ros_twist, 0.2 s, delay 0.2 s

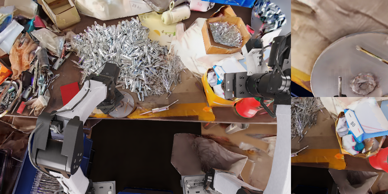R 278 -285 316, 47 -2 -88, -2 -100 2, 92. L 337 130 39, 6 -2 -100, 65 -76 5, 3. Camera 34 10 841, 39 -2 -92, -7 -100 0

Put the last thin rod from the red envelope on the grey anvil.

right_twist: {linear: {x: 0.000, y: 0.000, z: 0.000}, angular: {x: 0.00, y: 0.00, z: 0.00}}
right_gripper: {position: 0.092}
left_twist: {linear: {x: -0.012, y: 0.001, z: -0.037}, angular: {x: 0.03, y: 0.12, z: 0.02}}
left_gripper: {position: 0.000}
